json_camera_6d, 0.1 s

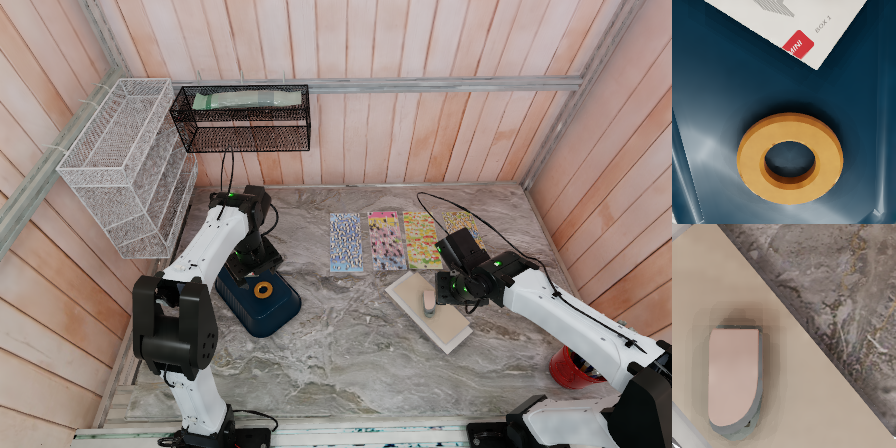R 262 155 817, 3 27 96, 100 3 -4, 50. L -183 126 848, 0 64 77, 80 -47 39, 66. Camera 874, -1 -63 -78
{"right": {"position": [0.262, 0.155, 0.817], "rotation": [0.043, -0.962, 0.270, 0.999, 0.033, -0.044], "gripper": 0.050}, "left": {"position": [-0.183, 0.126, 0.848], "rotation": [-0.607, -0.614, 0.506, 0.795, -0.467, 0.387], "gripper": 0.066}}

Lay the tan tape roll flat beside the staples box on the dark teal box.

{"done": true}
